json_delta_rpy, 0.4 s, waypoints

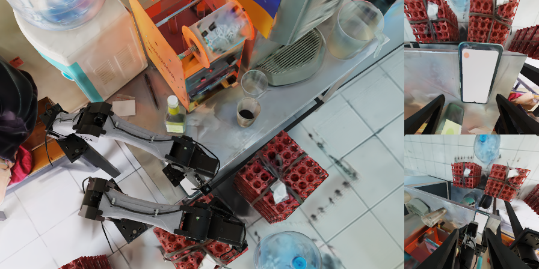R 239 -380 216, 36 4 -93, -92 -14 -37, 49. L 257 -202 68, 4 0 -100, -100 -3 -4, 92. Camera 151 -415 1358, 16 21 -97, 79 -61 0

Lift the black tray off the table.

{"right": {"position": {"x": -0.4, "y": -2.9, "z": -4.0}, "rotation": {"roll": 1.9, "pitch": -0.2, "yaw": -2.2}, "grip": 0.52}, "left": {"position": {"x": -10.7, "y": -0.7, "z": -20.4}, "rotation": {"roll": 1.2, "pitch": 2.4, "yaw": -1.6}}}
